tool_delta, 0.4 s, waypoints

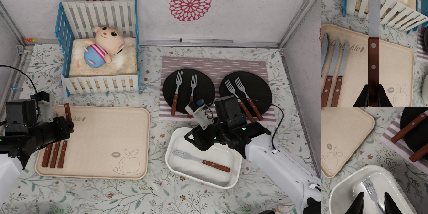R 120 754 284, -55 79 27, 72 29 63, 32. L -269 720 297, 27 79 56, 92 -39 11, 14. Camera 858, 2 89 45, 100 -3 0

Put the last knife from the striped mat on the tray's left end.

R435510466492462451496 L454422455534465532486
